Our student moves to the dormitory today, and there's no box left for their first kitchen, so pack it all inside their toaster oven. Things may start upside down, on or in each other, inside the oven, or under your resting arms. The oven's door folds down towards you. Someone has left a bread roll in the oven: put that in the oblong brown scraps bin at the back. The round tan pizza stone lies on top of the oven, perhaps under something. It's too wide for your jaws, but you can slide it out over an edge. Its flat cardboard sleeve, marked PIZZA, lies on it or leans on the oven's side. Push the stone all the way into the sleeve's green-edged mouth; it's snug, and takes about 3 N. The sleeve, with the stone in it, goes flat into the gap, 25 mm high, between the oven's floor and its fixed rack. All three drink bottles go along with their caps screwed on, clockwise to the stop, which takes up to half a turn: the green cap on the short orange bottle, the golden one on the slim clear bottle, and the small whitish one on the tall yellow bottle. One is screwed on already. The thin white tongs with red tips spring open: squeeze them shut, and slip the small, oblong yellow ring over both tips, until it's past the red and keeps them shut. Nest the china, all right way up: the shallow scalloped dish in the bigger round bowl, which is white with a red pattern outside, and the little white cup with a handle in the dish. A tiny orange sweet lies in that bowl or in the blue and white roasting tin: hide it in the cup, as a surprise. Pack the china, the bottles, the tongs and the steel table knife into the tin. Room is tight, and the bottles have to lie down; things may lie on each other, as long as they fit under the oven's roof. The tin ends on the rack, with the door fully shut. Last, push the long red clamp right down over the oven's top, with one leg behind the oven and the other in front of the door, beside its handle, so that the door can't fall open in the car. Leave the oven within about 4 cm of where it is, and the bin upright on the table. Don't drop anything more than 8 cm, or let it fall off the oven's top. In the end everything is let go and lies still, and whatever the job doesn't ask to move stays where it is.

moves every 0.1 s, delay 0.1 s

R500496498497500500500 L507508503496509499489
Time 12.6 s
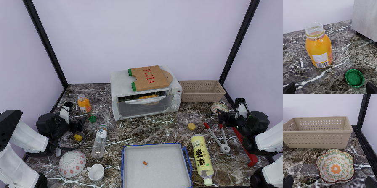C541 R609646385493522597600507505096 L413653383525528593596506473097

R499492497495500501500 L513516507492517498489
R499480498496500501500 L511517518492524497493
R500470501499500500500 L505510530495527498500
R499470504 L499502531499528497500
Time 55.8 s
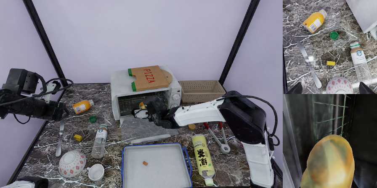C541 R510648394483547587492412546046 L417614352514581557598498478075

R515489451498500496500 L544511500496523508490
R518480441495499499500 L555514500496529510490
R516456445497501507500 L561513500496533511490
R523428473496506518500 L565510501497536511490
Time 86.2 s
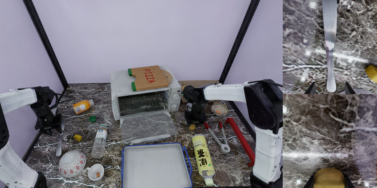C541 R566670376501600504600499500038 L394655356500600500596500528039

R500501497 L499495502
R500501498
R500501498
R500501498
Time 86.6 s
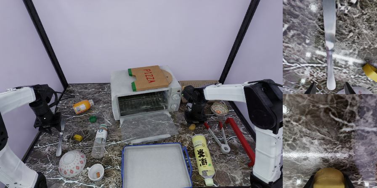C541 R566670376501600504600499500038 L394654356499600502596500528039

R500501498
R500501497
R500501497
R500501497
R500501497
R500501498
R500501498
R500501497 L500509504501500500490
R500501497 L499517507502500500490
R500501497 L500525506502500500494
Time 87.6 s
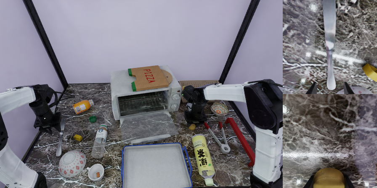C541 R566670376501600504600499500038 L394654357499600503596500528030

R500501498 L500532502
R500501498 L501529497
R500501497 L501527496498500500500
R500501497 L501524496
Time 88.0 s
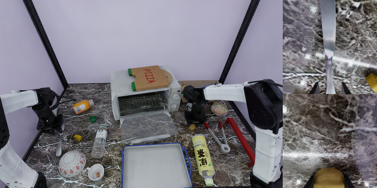C541 R566670376501600504600499500038 L393660358499600504596500528030

R500501497 L501524494
R500501497 L501521493497500499500
R500501497 L501519494497500499500
R500501497 L501518494
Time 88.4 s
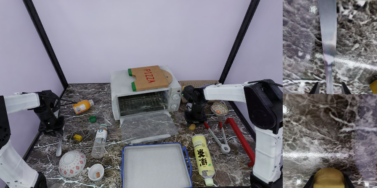C541 R566670376501600504600499500038 L393664358499600504596500528030

R500501498 L501519492497500499500
R500501498 L502520490496500499500
R500501497 L502520489496500499500
R500501497 L502517490496500499500
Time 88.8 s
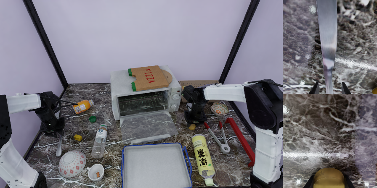C541 R566670376501600504600499500038 L393666358499600503596500528030

R500501498 L502514490497500499500
R500501498 L501512492
R500501498 L501511491497500499500
R500501498 L501511491497500499500
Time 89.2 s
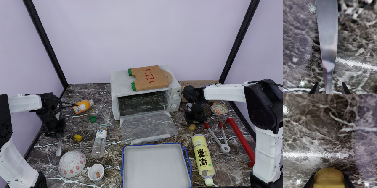C541 R566670376501600504600499500038 L393667358499600504596500528030

R500501497 L502511491497500499500
R500501497 L502509492497500499500
R500501497 L501506495
R500501498 L500502499
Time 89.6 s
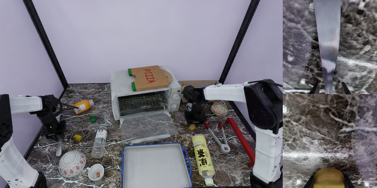C541 R566670376501600504600499500038 L394669356499600501596500528030

R500501498 L500502499
R500501498 L501502499
R500501497 L501502499
R500501497 L500502499
R500501497 L500502499
R500501497 L500502499
R500501497 L500502499
R500501498 L500502499
R500501498 L500502499
R500501498 L501502499499501500494
R500501497 L501503499499501500494
R500501497 L500503499499501500488
R500501497 L499502498499500501491
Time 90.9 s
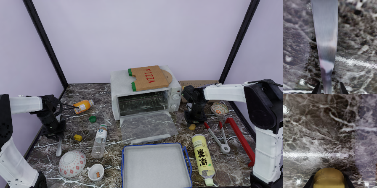C541 R566670376501600504600499500038 L394669357501600502596499528022

R500501498 L498502498499500501494
R500501498 L497502497
R500501498 L497502497
R500501497 L497502497
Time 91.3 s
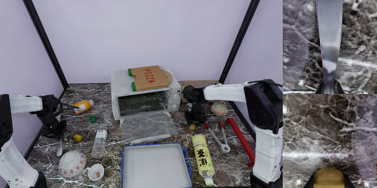C541 R566670376501600504600499500038 L395669357501600502596498528017

R500501497 L498502497499500502494
R500501497 L497502497499500502494
R500501498 L497502497
R500501498 L497502497
R500501497 L497502497
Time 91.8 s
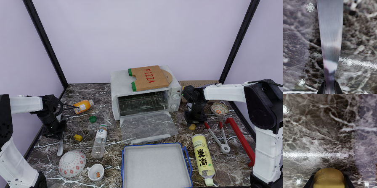C541 R566670376501600504600499500038 L395669357501600502596498527013

R500501497 L497502497
R500501497 L497502497499500502495
R500501497 L497502497499500502504
R500501497 L497502497
R500501497 L497502497
R500501498 L497502497
R500501498 L497502497499500502490
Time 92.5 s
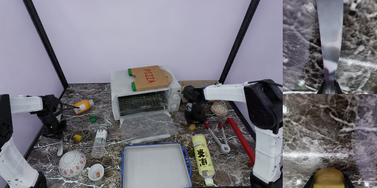C541 R566670376501600504600499500038 L395669357501600502596498527013

R500501498 L497502497
R500501497 L497502497
R500501497 L497502497
R500501497 L497502497
R500501498 L497502497
R500501498 L497502497
R500501498 L497502497
R500501497 L497502497
R500501497 L497502497
R500501497 L497502497
R500501498 L497502497
R500501498 L497502497
R500501497 L497502497
R500501497 L497502497
R500501497 L497502497
R500501497 L497502497
R500501497 L496502497
R500501497 L497493491496499502490
R500501498 L498484485494499501490
R500501498 L498470488495500501490
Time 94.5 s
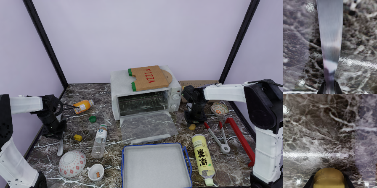C541 R566670376501600504600499500038 L395669357501600502596499527013

R500501498 L498456491496499501490
R500501497 L503448494499501500490
R500501497 L506444499503502500490
R500501498 L517447493503507499490
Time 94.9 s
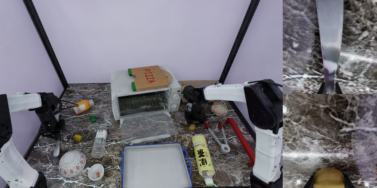C541 R566670376501600504600499500038 L394662354499600496596502527013

R500501498 L527452486502512499490
R500501498 L542453478500520498490
R500501497 L551453473500524498490
R500501497 L556451469500527497490
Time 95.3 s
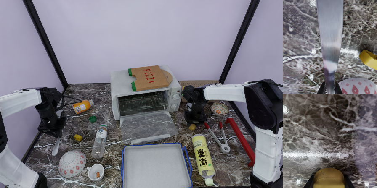C541 R566670376501600504600499500038 L404653349497600494599503510013

R500501497 L558450468501529497490
R500501498 L559450469501529497490
R500501497 L560451469501529496490
R500501497 L562455471501528496490
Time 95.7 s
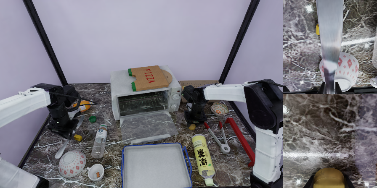C541 R566670376501600504600499500038 L422643341495600494597503475013

R500501498 L564459472501527495490
R500501498 L567466474501527494490
R500501498 L569474476500527494490
R500501497 L571484479500527495490
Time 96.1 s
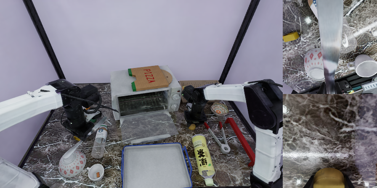C541 R566670376501600504600499500038 L442636334495600498582503443013

R500501497 L573489482500527494490
R500501498 L574494484500527494490
R500501498 L575497488500528493490
R500501497 L576499489500529492490
